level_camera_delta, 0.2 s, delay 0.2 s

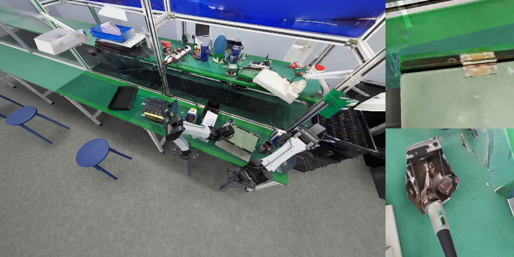R 549 668 312, 32 89 34, 73 0 -69, 60. L 265 791 492, 56 53 64, 76 -1 -65, 23. Camera 956, -1 84 54, 100 1 0

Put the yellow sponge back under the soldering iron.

R500500500500500500499 L500500500500500500493
